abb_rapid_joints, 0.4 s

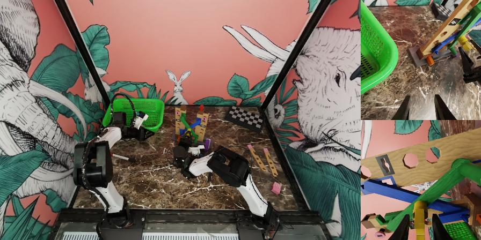R joints 58 130 67 64 73 103, 394 8 139, 96 -28 -1, 6 23 -97, 30. L joints 7 100 64 -25 52 23, 398 216 142, 38 -76 -53, -63 -63 45, 32. Camera -122 54 879, 64 0 -77, 1 -100 1
T_ROB_R: MoveAbsJ [57.9,130.1,67.0,63.9,72.9,103.1], vmax, fine, tool0;
T_ROB_R: g_MoveTo 29.7;
T_ROB_L: MoveAbsJ [7.0,100.0,64.0,-24.9,52.2,23.2], vmax, fine, tool0;
T_ROB_L: g_MoveTo 31.9;

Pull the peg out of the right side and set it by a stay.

T_ROB_R: MoveAbsJ [60.6,129.6,65.9,64.2,75.5,103.1], vmax, fine, tool0;
T_ROB_R: g_MoveTo 31.6;
T_ROB_L: g_MoveTo 32.1;
